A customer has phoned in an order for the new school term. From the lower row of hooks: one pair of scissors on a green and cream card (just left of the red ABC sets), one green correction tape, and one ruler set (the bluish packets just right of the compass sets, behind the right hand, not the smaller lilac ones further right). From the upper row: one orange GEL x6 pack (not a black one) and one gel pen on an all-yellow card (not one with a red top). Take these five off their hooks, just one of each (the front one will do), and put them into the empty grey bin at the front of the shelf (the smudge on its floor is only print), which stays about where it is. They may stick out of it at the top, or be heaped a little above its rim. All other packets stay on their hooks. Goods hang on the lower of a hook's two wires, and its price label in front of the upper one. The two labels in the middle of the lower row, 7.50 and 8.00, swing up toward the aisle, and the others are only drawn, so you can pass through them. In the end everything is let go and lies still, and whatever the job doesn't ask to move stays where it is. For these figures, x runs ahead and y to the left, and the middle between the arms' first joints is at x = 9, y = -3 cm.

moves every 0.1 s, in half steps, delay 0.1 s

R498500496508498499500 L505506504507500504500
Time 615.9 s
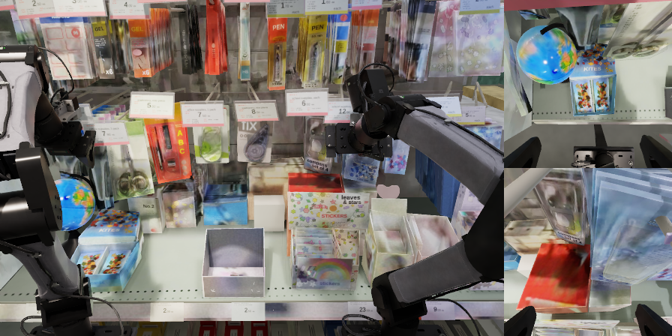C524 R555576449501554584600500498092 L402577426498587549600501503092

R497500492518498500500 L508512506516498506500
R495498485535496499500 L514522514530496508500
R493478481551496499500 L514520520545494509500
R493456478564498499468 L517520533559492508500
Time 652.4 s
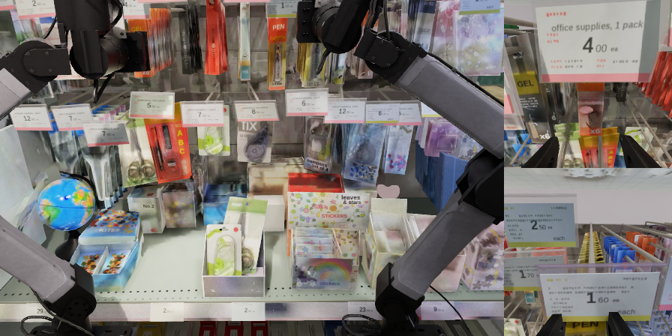C524 R531504435500488599600498500036 L439519437497499600600499503059

R507500495
hold
hold
R496502502
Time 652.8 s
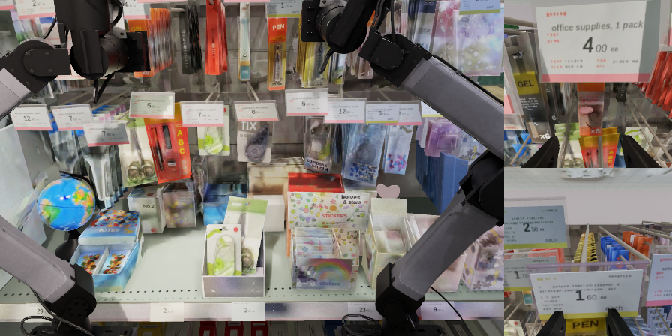C524 R532504435501488599600500499036 L439519437497499600600499503059

R496502502
R496502502
R496502502
R496502502
hold
R496502502
R496502502
R490518497496498499490
R484532491494496500490
R472564484490492499490
R468584478487492500490
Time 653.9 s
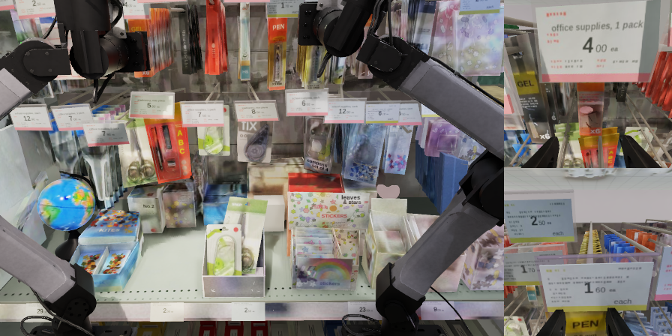C524 R528508434497489599600498503036 L439519437497499600600499503059

R464608480485494503490
R460624482482496503490
R454648487482500500490
R449660488482502500490
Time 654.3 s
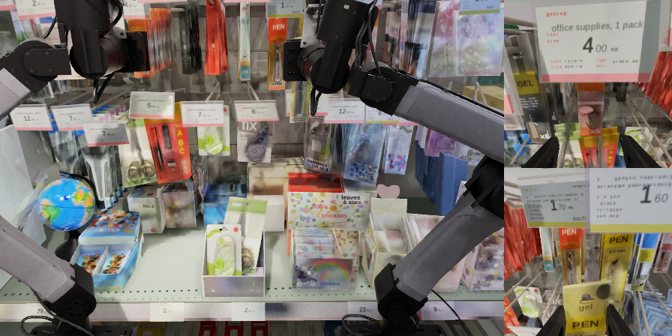C524 R521523431491496599600498509036 L439519437497499600600499503059

R456668494483504501490
R461664496485506505490
R461652503485508505490
R454644508485510505490
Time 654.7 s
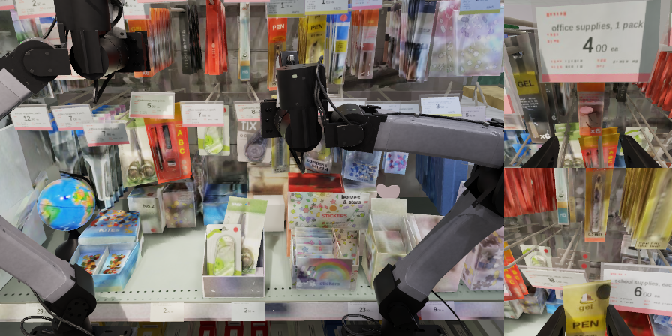C524 R511553430489506599599497512036 L439519437497499600600499503059

R446636520486512504490
R444634529485512503490
R449628532485512503490
R457622535486514504490
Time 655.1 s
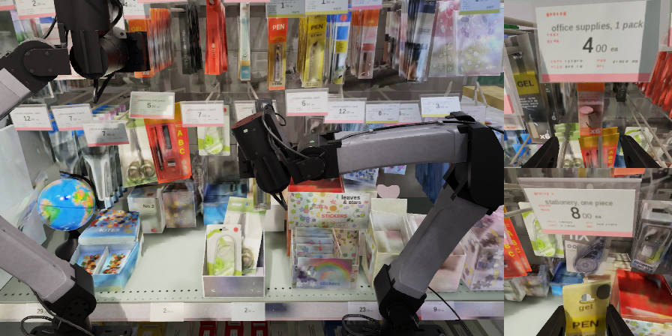C524 R500575433491514599600498509036 L439519437497499600600499503059

R474616528489512504490
R486610522492510503490
R497598513495508506490
R499588510501508508490
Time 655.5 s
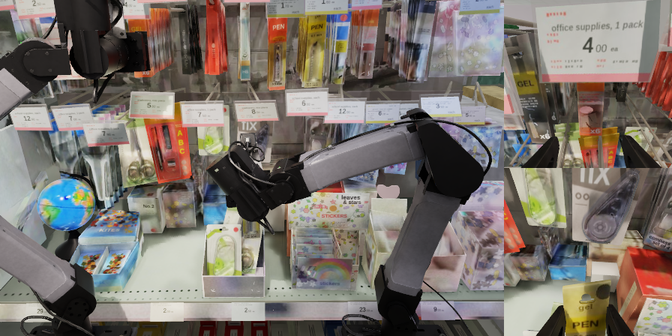C524 R496594435495522597600495507037 L439519437497499600600499503059

R502584504502508510490
R503584503503508508490
R504576498505508510490
R507572495505506510490
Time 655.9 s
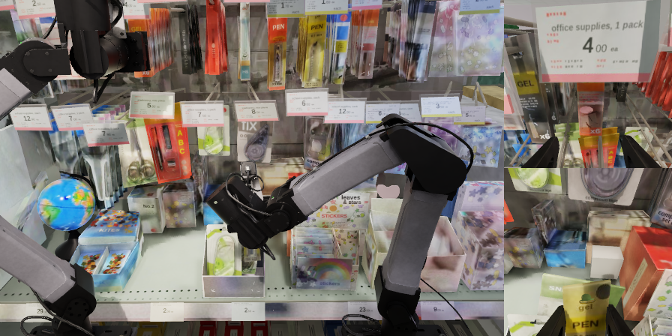C524 R497609435495523597600495506037 L439519437497499600600499503059

R511562496505508510490
R511552496506506508490
R508538497506506508490
R508530497508506506490
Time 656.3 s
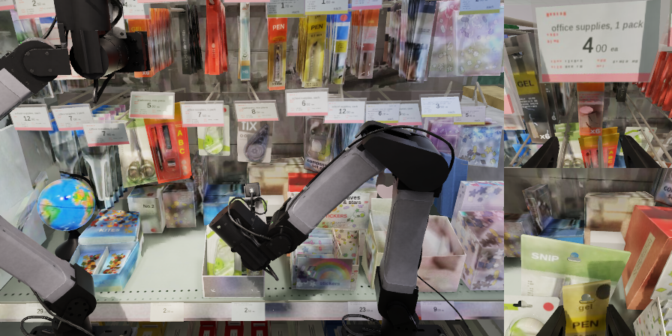C524 R499619434496524597600497505037 L439519437497499600600499503059

R505518497508506506490
R505512497507506504490
R507504498506506502490
R508504499506506500490
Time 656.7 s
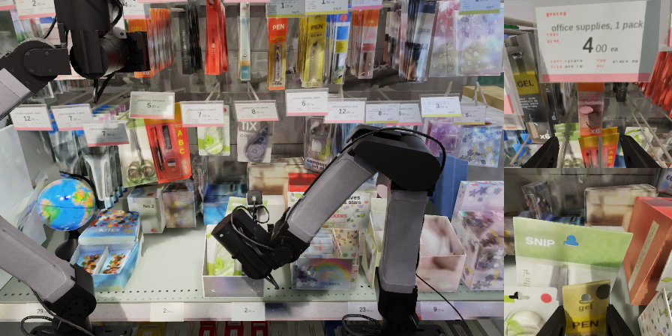C524 R498621434495523597600500505037 L439519437497499600600499503059

R510504501506506500490
R510504501505506497490
R508504499505506497490
R508504499504506495490
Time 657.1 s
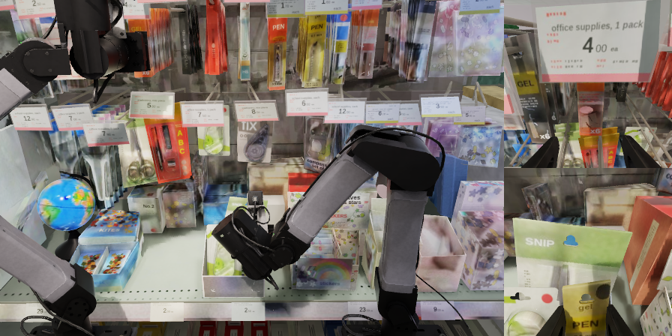C524 R498621434495522597600501505037 L439519437497499600600499503059

R508504499504506495490
R507504501502504494490
R506504502500502494490
R504504501500500494490
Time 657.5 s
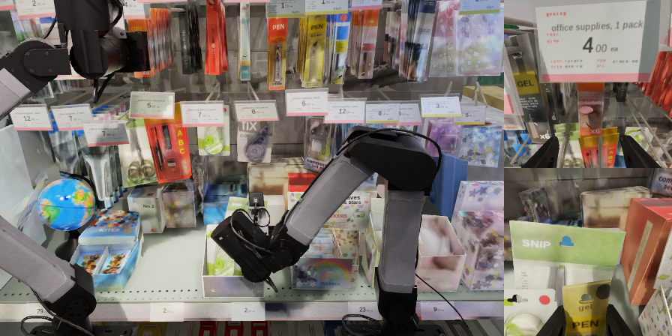C524 R499621434497520598600502502037 L439519437497499600600499503059

R503504500500500494490
R503504500498500493490
R503504500500500494490
R502504501
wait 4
R500504500498498496514
R500502500498498496512
R500502500498498496511
R497494500
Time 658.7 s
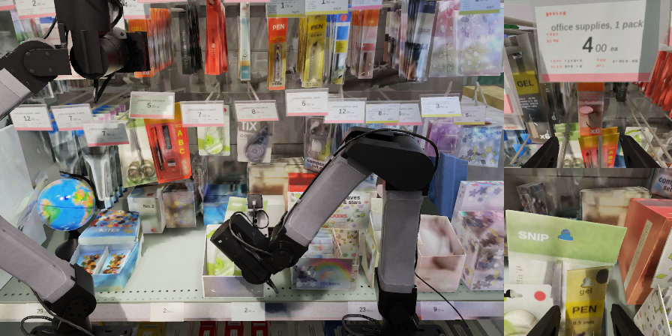C524 R500623434498520598600495503048 L439519437497500600600499503059

R496490499499500510500
R496490499501500511500
R495488493501500511500
R493486489499500510500
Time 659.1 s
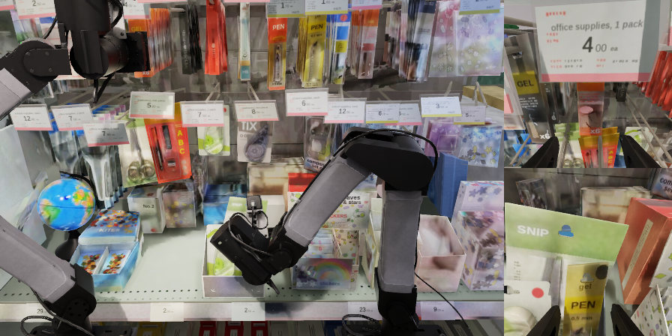C524 R500623434498521598600495503048 L439519437497500600600499503059

R494482479499502510500
R492476469499502510500
R492460467502500513522
R502450467504502511522
